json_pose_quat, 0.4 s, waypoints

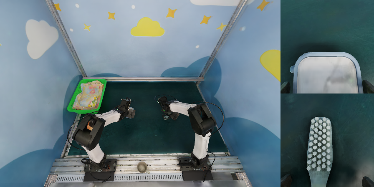R 371 -218 20, 32 -40 -86, -70 -71 7, 93. L 377 150 49, 59 -15 -80, -25 -97 -1, 94. Camera -117 63 877, 64 -2 -77, -1 -100 1
{"right": {"position": [0.371, -0.218, 0.020], "rotation": [0.130, 0.895, -0.358, 0.232], "gripper": 0.093}, "left": {"position": [0.377, 0.150, 0.049], "rotation": [0.037, 0.940, -0.121, 0.318], "gripper": 0.094}}

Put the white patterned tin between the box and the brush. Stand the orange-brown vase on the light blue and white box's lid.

{"right": {"position": [0.346, -0.241, 0.090], "rotation": [0.107, 0.891, -0.352, 0.265], "gripper": 0.094}, "left": {"position": [0.352, 0.170, 0.127], "rotation": [0.031, 0.944, -0.095, 0.313]}}
